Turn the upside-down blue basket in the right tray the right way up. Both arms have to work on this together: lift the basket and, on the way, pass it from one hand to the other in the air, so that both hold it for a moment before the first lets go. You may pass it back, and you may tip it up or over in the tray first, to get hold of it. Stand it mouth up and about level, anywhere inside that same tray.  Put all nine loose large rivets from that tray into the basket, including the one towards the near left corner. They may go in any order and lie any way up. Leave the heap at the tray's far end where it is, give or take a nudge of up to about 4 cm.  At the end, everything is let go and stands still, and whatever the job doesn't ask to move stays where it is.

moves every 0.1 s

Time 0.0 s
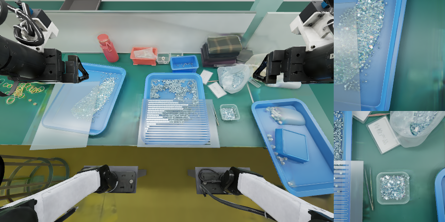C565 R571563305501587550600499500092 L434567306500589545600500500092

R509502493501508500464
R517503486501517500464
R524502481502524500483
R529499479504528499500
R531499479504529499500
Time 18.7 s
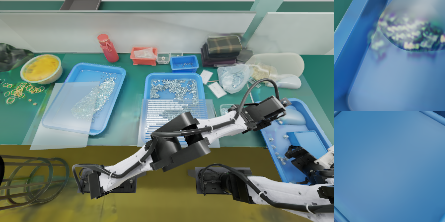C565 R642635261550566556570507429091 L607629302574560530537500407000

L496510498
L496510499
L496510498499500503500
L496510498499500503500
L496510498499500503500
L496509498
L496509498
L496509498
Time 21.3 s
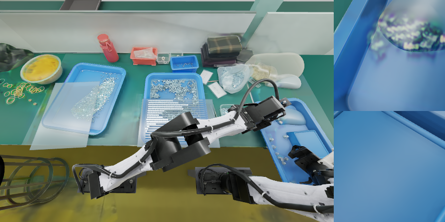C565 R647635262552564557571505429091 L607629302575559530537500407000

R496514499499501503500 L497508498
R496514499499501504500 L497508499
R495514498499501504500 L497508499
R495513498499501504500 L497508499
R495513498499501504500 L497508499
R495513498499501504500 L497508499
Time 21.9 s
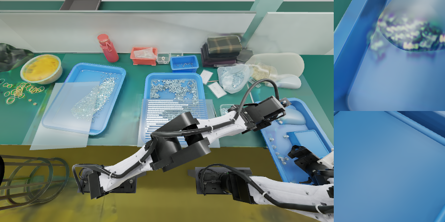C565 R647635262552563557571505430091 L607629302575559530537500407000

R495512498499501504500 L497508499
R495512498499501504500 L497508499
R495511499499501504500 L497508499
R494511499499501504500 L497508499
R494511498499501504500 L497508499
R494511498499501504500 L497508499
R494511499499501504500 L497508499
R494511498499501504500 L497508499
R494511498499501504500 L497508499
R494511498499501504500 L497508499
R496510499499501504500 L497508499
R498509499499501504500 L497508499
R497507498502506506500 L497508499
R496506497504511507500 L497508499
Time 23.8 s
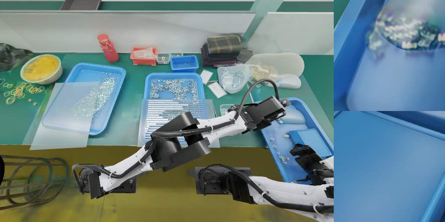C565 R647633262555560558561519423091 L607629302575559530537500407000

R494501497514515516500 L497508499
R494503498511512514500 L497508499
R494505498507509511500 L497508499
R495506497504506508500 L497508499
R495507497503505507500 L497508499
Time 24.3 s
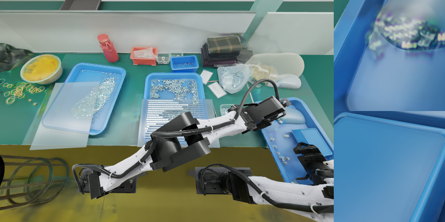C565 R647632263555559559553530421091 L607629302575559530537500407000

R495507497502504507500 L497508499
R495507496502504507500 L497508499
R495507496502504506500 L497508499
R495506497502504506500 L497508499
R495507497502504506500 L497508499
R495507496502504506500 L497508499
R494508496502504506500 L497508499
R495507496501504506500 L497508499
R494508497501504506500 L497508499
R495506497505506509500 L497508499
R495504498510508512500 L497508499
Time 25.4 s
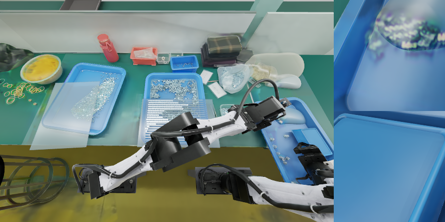C565 R647632263555559559551533421091 L607629302575559530537500407000

R496503500513510515500 L497508499
R496503501515510517500 L497508499
R496503502515510518493 L497508499
R496504502516510518493 L497508499
R496505503515510518493 L497508499
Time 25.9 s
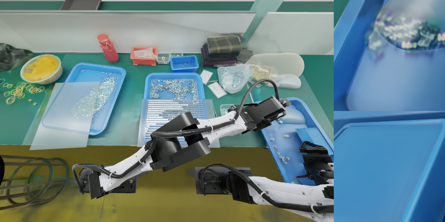C565 R646630264552556564539552424084 L607629302575559530537500407000

R497506503515510518500 L497508499
R496507503514510518493 L497508499
R495508503514511519494 L497508499
R495509502513511519492 L497508499
R494510502512511519494 L497508499
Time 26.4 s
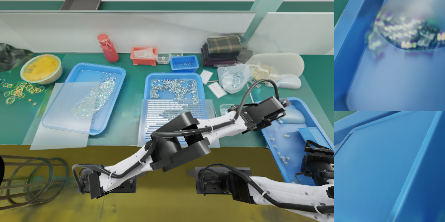C565 R645629266549552570523570433072 L607629302575559530537500407000

R495510500508509514500 L497508499
R497511497504508510500 L497508499
R497511496501506508500 L497508499
R497511496499505506500 L497508499
R497511495498504505500 L497508499
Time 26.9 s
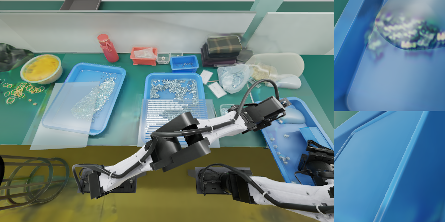C565 R645629267548550572515576437071 L607629302575559530537500407000

R497512495498504505500 L497508499
R498511495498504505500 L497508499
R498511496498504504500 L497508499
R498511496497503504500 L497508499
R497511495497503504500 L497508499
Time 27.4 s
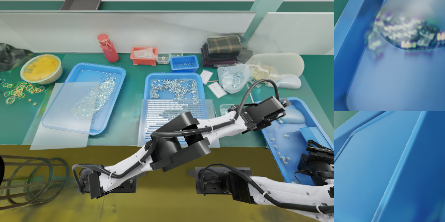C565 R645629267548550572514577437071 L607629302575559530537500407000

R498511495497503504500 L497508499
R498511495497503504500 L497508499
R498511495497503504500 L497508499
R499504498497503504500 L497508499
R500498501497503504500 L497508499
R501496502499504504492 L497508499
R501495504501505503492 L497508499
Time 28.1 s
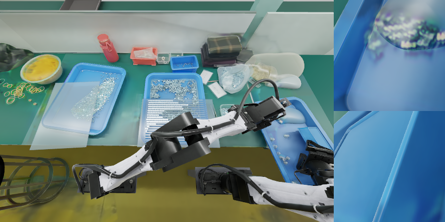C565 R644630268547553571509577437065 L607629302575559530537500407000

R502493505503505502487 L497508499
R503491504503506501491 L497508499
R504489504503506499489 L497508499
R506487504503505498493 L497508499
R507481506502504497494 L497508499
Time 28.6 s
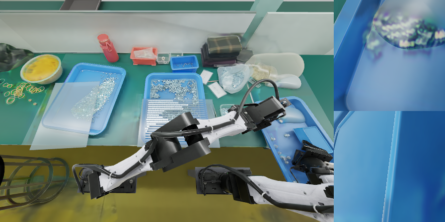C565 R642631270547554570499580439047 L607629302575559530537500407000

R509476508501502495500 L497508499
R511472507503503496515 L497508499
R513469508505504498516 L497508500
R516470506508506501520 L497508499
R518472504511508503513 L497508499
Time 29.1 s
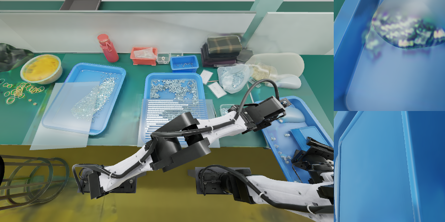C565 R643629271549555567487581443070 L607629302575559530537500407000

R520473502512510503506 L497508500
R521475500513511504500 L497508500
R521475500514511504500 L497508499
R521475501514511504500 L497508500
R521476499515511504491 L497508500
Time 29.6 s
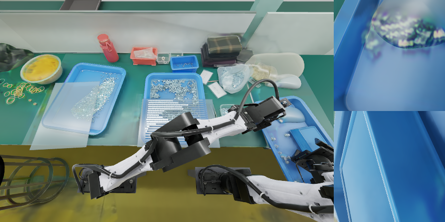C565 R647629269553555565465583457071 L607629302575559530537500407000

R521476498515511504491 L497508500
R520477498516511504488 L497508500
R519477497516511504492 L497508500
R516475499512507501460 L497508500
R512475501508502498460 L497508500
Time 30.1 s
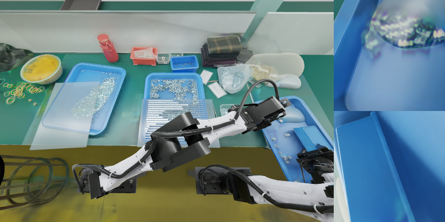C565 R650628268558553563449583477039 L607629302575559530537500407000

R511471502505499495460 L497508500
R505477503502497495464 L497508500
R500476503501496496467 L497508500
R495476502500496497471 L497508500
R497477502500496496471 L497507500
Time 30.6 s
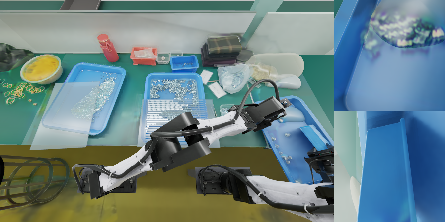C565 R651622267558551563448583481029 L607629302575559530537500407000

R500480503500496494471 L497507500
R503481503500496493490 L497508500
R503481503500496493490 L497508500
R503482503500496493490 L497508500
R503482503500496493490 L497508500
R503482503500496493490 L497508500
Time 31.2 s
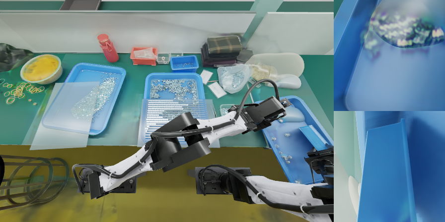C565 R651622267558552563447583480029 L607629302575559530537500407000

R504483503501496493490 L497508500
R505485503501497494490 L497508500
R503489503502498496490 L497508500
R501493502502498498490 L497507500
R501496501 L497508500
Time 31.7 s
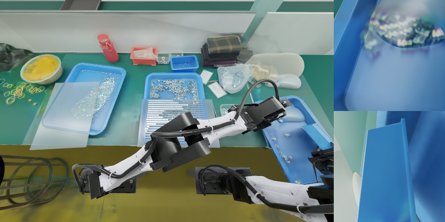C565 R652618268559549564452585479029 L607629302575559530537500407000

R501498501 L497508500
L497508500
L497508500
L497508500
L497508500
R490485500499500500490 L497496500
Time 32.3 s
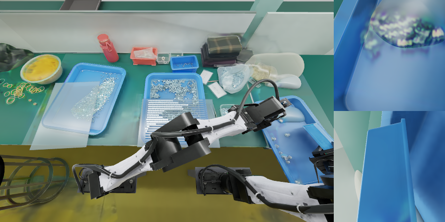C565 R651618268558549565452585479029 L607629301575560530537500407000

R481469501 L497484500
R474461508494495497490 L488476497500499499540
R473464515490491495490 L482469494502499495540
R480480514490491495490 L483468497503498494540
R500500500500500500490 L500500500500500500529
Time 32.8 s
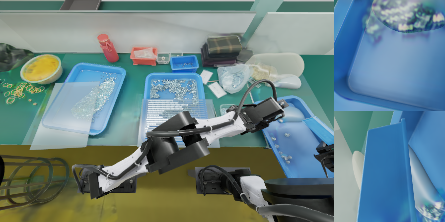C565 R642605271554551566455585471029 L601631299570565529538500407055

R500500500500500500490 L500500500500500500520
R496505502500500503490 L515485506503500493506
R494504503500499503490 L510482508502499492500
R497501503 L509482508502499493500
R497502503 L509482508502499493500
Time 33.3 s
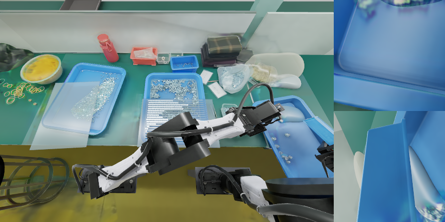C565 R642605271555551566455585471029 L600633298568567528537501407068

R496502503 L509482508502499493500
R496502503 L509482508502499494500
R497502502 L508483506501499494500
R498502501 L508483505501499495500
R498502501 L508483504501499495500
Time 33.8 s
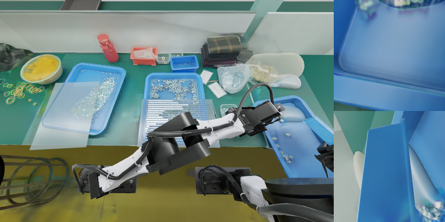C565 R642605271554551566455585471029 L601633298569566528537501407068

R498502501 L507483503501499495500
R499501501 L506484503501499496500
R499501501 L506484502501500496500
L505484503501500496500
L505484502501500497500
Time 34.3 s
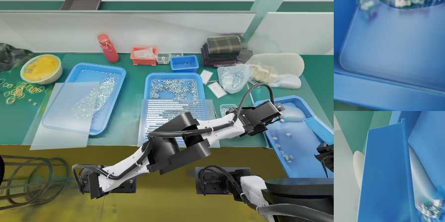C565 R642605271554552566455584471029 L602633298570566528537501407068

L504485502501500497500
L504485502501500497500
L503488501
L500493500
L496500499
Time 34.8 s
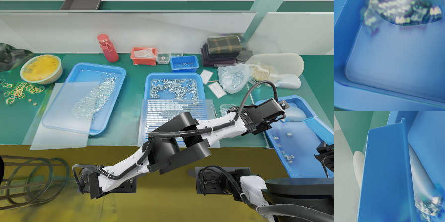C565 R642605271554552567455584472029 L604629299572563529538500407068

L496501499
L496501499
L497492499501501500500
L498483500502501498500
L500469500502500496500
L501456501503500494500
L499446500504500492500
L496442499504500492500
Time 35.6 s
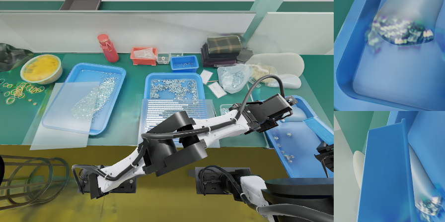C565 R642605271554552567454584472029 L604619299576558531538500407068

L495458498503500494500
R487496506494495500490 L488473496503500495500
R475490514489490499490 L480487493503499496500
R483484512490490494490 L481497493
R489474512488489488490 L480492492502499498500
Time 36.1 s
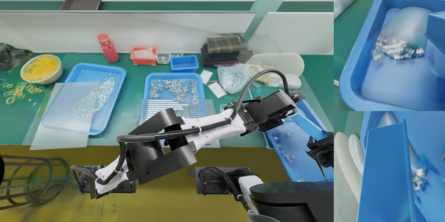C565 R633605275544559568453579461029 L600609298580551532538500407068

R484477512486488490490 L478485492503498495500
R487482510488490491490 L481486493503498496500
R489479510487490489490 L475487497504497494500
R483480512485489490490 L468491501505496492500
R488482509488491491490 L471499500503496496500
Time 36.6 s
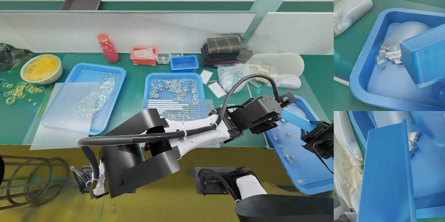C565 R621599282533568566464573442029 L591604295585540535538500408068

R489481509487490489490 L467500504503495495500
R483484512485489491490 L461498508505494492500
R489487509488491491490 L466500508504495495500
R490488509488491490490 L464500509504495495500
R486493509485490491490 L461498507505495492500
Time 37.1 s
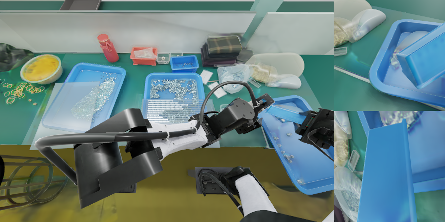C565 R611596287526576559478564427029 L579602296587526541542500409068

R490494508488492492490 L468501505504496495500
R492493509488491491490 L467503506504496495500
R487495510485490492490 L462501506505495492500
R491496509489492493490 L468503505503496495500
R492496510488492492490 L467504505503496496500
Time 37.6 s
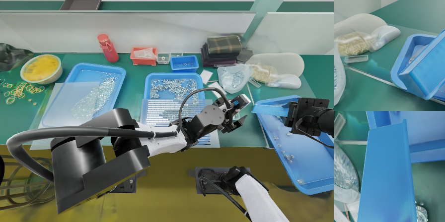C565 R601595293519584552495553416029 L567600298588513546547499412068

R487497511486490492490 L463501504505496492500
R492496511489492493490 L469502504504497495500
R492495511489492493490 L467506505503496496500
R487496512486490493490 L463502503504497493500
R491496512489492493490 L470503501503498495500
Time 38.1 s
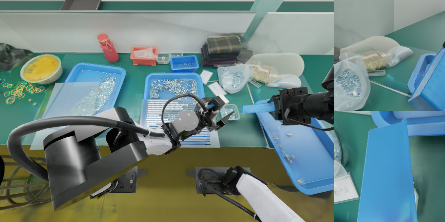C565 R591595298513591540512539409029 L553598301586497552552499414068

R491496513489492492490 L484508501
R487496514487491492490 L495506498
R480496519485488492490 L497504498
R480497521485488492490 L496505498
R482497520486489492490 L496505499
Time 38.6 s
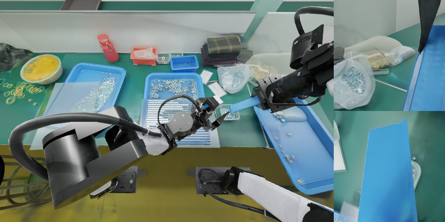C565 R579595303510597523533519408029 L551599301586496552552499414068

R486496519489491493490 L497504499
R490497516491493493490 L498502500
R498497511495496494490
R499498510495497494490
R500498509495497494490
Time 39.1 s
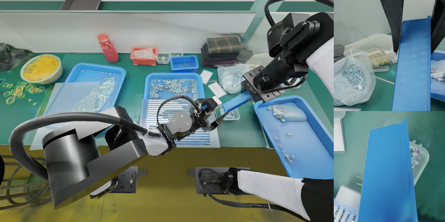C565 R572594308510599513544508411029 L551600300586497552552499414068

R498498511495497495490
R499499509496497495490
R500499509497498495490
R500499508497498495490
R501499509496498495490
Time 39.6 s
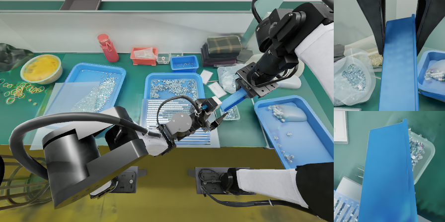C565 R569594310511599509549503413029 L550600300586497552552499414068

R501500508496498495490
R504500507498499495490
R506500506499500496490
R507499505500501496490
R507500504500501496490
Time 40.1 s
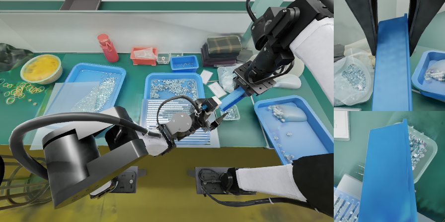C565 R567594311511599507551500414029 L550600300586497552552499414068

R507500504499501496490
R507500504499501496490
R506501503499501496490
R505501502
R503500501
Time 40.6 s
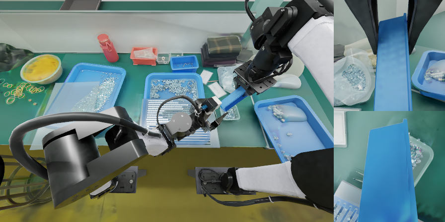C565 R569594311515599506550498414029 L550600300586497552552499414068

hold
hold
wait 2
L506505503499500502500
L511511507499500504500
L518512511499500504500
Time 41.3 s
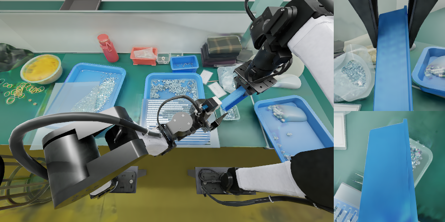C565 R569594312515599506550497413029 L551601301586499552552499414068

L522509513
L521513512499500503500
L518515511499500504500
L517512510499500503500
L516510509
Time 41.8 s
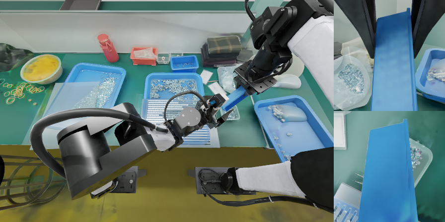C565 R569594312515599506550497413029 L557601304586500552552499414068

L515510508
L515511508
L515511508
L514511508
L511511506500500502460
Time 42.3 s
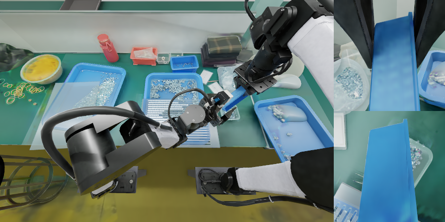C565 R569594312515599506550497413029 L560601306586500552552499414058

L509511505500500502460
L507512504500500503460
L507511504500499502471
L507511504500499502472
L507511504500499502472
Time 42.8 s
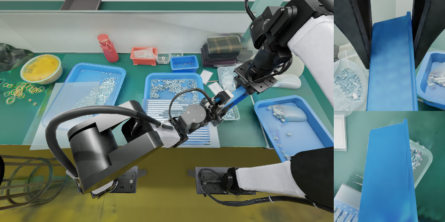C565 R570594312517598506550497413029 L561601306586499551551499414029

L506511503499500503472
R497500499 L504510502499500503490
R497500498 L502509501499500503490
R496500498500499503490 L501509500
R496500498500499503490 L501509500
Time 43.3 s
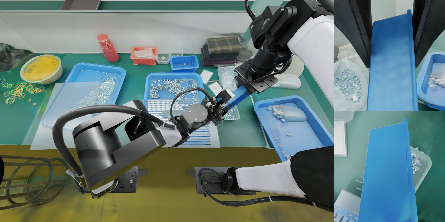C565 R571594313518598507549497413029 L562601307586499551551499414029

R495500498500499503490 L501509500
R495500498500499503490 L500508500
R495500498500499503490 L500508499
R495500498500499503490 L500508499
R495500498500499503490 L500508499
R495500498500499503490 L500508499
R495500498500499503490 L500508499
R495500498500499503490 L500508500
R495500498 L500508500
R495500498500499503523 L500508499
R495500498500499503523 L500508499
R496500498500499502519 L500508499
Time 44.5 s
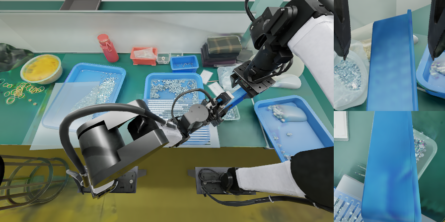C565 R567594311510599505551499414050 L562607307586505551551500414029

R507499502501500496500 L499492499502500497490
R512500502501501493500 L499485499502500496490
R512500502501501493500 L498488499501500497490
R521492508502495491500 L498490499
R529483512503489490500 L498491499
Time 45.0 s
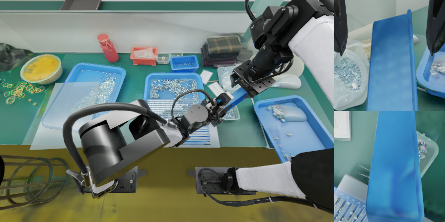C565 R568593312512599507554500416051 L562606307586504551551500414029

R533475518505484490500 L498491499
R537473520505483490500 L498491499
R528483515502486492500 L498492499
R520497506498485498493 L499496499481500487490
R514505500495483503493 L499500499461500477490
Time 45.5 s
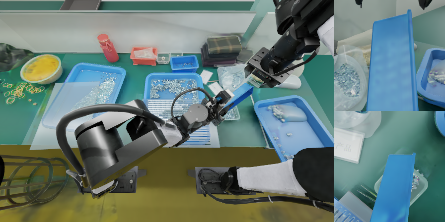C565 R577585316516597517569501427046 L562603307586501551551491415029

R512508497495481507500 L499503499445500468490
R508510497495479510500 L499503499437500463490
R506512496495478512500 L499504499433500461490
R504513495495477513500 L499504500431500460490
R504514496495477513500 L499504500430500459490
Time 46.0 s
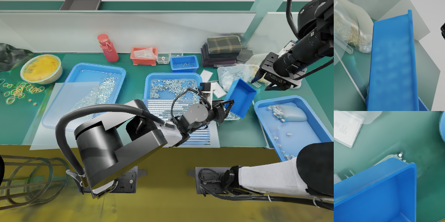C565 R581587313502599514584506445045 L562603307586501551530418451029

R503513496495477513500 L499504500430501459490
R503512497496479513500 L499504500449500471490
R503509499498480512500 L499504500468500483490
R504505502500483510500 L499504500484500492490
R504504502500484510500 L499504500491500496490
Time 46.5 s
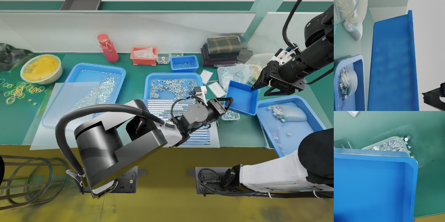C565 R582591310486599506593515466045 L562603307586501551502400498029

R505504502500485510500 L499504500495500499490
R505505502500486509500 L499504500497500500490
R504503504501490507500 L499504500
R503501505501495505500 L499503501
R503500506501498503500 L499502501
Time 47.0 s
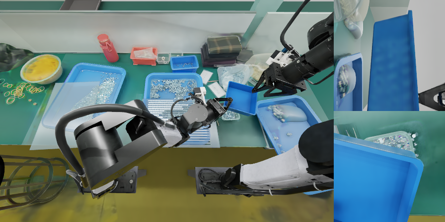C565 R583592309479598503595521479045 L562603307586502551501400501029

R503501505
R503501505
R503502505500501503500
R502502504
R501501502
